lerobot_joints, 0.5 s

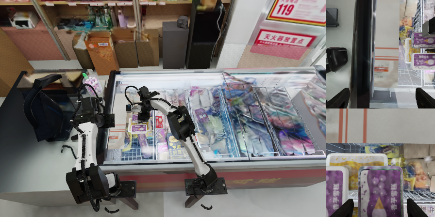R joints 33 142 119 -50 -22 -54, 418 125 30, 2 47 -88, 100 2 3, 70. L joints 13 71 63 -53 6 10, 298 283 191, 50 1 -87, 3 -100 1, 87. Camera -182 -7 991, 57 -2 -82, -3 -100 0
{"right_j1.pos": 33.5, "right_j2.pos": 141.6, "right_j3.pos": 118.7, "right_j4.pos": -49.5, "right_j5.pos": -22.1, "right_j6.pos": -54.3, "right_grip.pos": 74, "left_j1.pos": 13.0, "left_j2.pos": 70.6, "left_j3.pos": 62.9, "left_j4.pos": -52.7, "left_j5.pos": 5.8, "left_j6.pos": 9.7, "left_grip.pos": 93}

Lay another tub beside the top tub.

{"right_j1.pos": 22.5, "right_j2.pos": 125.5, "right_j3.pos": 111.7, "right_j4.pos": -62.1, "right_j5.pos": -26.3, "right_j6.pos": -65.6, "right_grip.pos": 93, "left_j1.pos": -6.1, "left_j2.pos": 75.0, "left_j3.pos": 58.3, "left_j4.pos": -43.5, "left_j5.pos": -3.1, "left_j6.pos": -6.8, "left_grip.pos": 100}
